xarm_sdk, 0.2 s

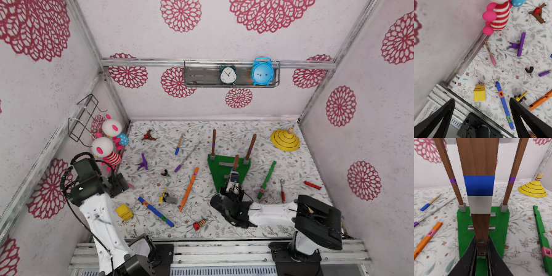R 281 -49 113, 95 -11 -29, -12 -99 -2, 14. L 194 446 208, 34 25 -91, 58 -81 0, 92. Camera -93 83 909, 62 -3 -79, -2 -100 2
right.set_servo_cartesian([280.5, -49.3, 113.4, -175.3, -73.0, -11.5])
right.set_gripper_position(134)
left.set_servo_cartesian([194.3, 446.1, 207.6, -179.8, -25.0, 35.7])
left.set_gripper_position(850)

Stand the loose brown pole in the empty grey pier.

right.set_servo_cartesian([279.3, -49.1, 116.4, -161.8, -74.9, -26.0])
right.set_gripper_position(0)
left.set_servo_cartesian([194.2, 446.1, 207.6, -179.8, -24.9, 35.7])
